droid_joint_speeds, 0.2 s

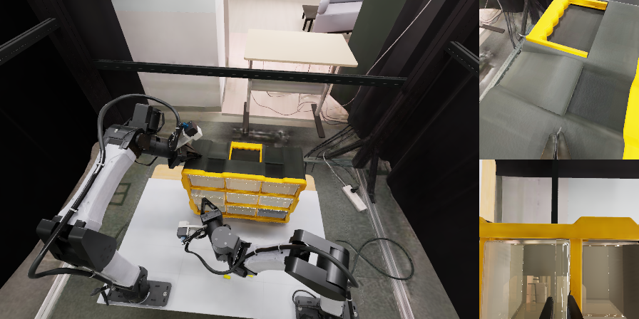R joints 72 110 51 58 43 -91, 258 119 193, 87 49 0, 0 1 100, 10. L joints -7 92 101 -65 46 49, 353 148 327, 32 -75 -58, -93 -36 -4, 0. Camera -86 -14 859, 63 4 -77, 9 -100 2

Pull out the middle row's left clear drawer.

[0.29, -0.10, -0.11, -0.02, 0.29, 0.00, 1.00, 0.00, 0.00, 0.00, 0.00, 0.00, 0.00, 1.00]
